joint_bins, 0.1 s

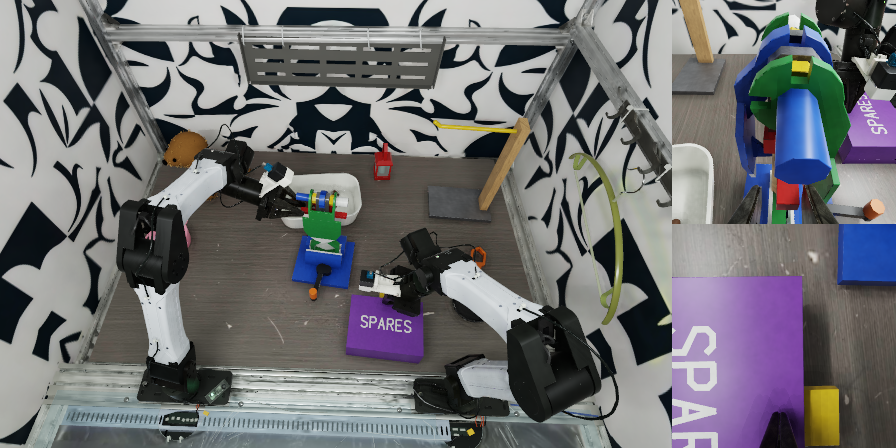R joints 25 74 41 -42 -22 -57, 195 -146 76, 6 43 -90, 99 -10 1, 0. L joints -11 116 95 -61 71 79, 363 68 211, -14 -94 -32, -99 14 2, 26. Camera -169 -36 925, 56 2 -82, 4 -100 0

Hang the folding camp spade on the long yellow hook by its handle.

128 128 128 128 128 128 0 127 127 127 128 128 128 72
